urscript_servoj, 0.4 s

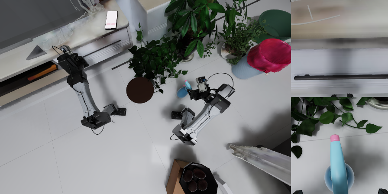R joints -40 45 59 -80 -41 -55, 177 -313 235, 66 30 -69, 42 -91 0, 81. L joints 31 63 70 -28 0 0, 310 495 346, 79 48 -37, 51 -86 0, 13. Camera -76 -12 882, 26 6 -97, 7 -100 -4
servoj([-0.6963, 0.7822, 1.0345, -1.3982, -0.7120, -0.9679]) # right
rq_move(31) # right
servoj([0.5362, 1.1056, 1.2150, -0.4968, -0.0014, 0.0040]) # left
rq_move(220) # left

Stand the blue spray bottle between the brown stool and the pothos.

servoj([-0.7159, 0.7767, 1.0200, -1.4181, -0.7547, -1.0242]) # right
rq_move(33) # right
servoj([0.5056, 1.0424, 1.2015, -0.5747, -0.0435, -0.0181]) # left
rq_move(199) # left
